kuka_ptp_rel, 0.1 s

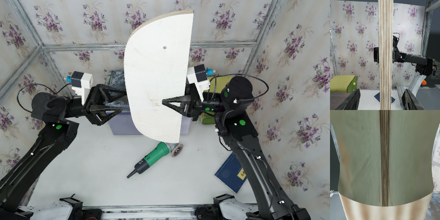R joints 15 68 81 6 -72 19, 213 -79 529, 4 99 9, 100 -3 -2, 20. L joints -20 71 71 35 69 -34, 220 58 514, -3 -98 20, -100 4 3, 66. Camera -133 -69 887, 65 -1 -76, -2 -100 0

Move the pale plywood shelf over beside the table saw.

R: GRIP(0.0)
L: PTP_REL {A1 -1.03, A2 -0.13, A3 0.37, A4 -3.01, A5 -1.70, A6 2.80}
L: GRIP(65.6)
